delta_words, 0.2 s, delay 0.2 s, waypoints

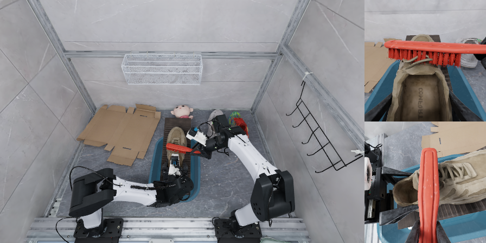R 55 696 407, -75 66 5, 26 22 94, 19. L -24 751 385, 3 22 98, 100 1 -3, 71. Camera 899, 1 76 65, 100 -1 0

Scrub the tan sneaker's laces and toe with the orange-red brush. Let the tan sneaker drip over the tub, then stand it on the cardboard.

R down 20 away 50 tipaway 0 close 19 L right 0 tipright 1 close 40
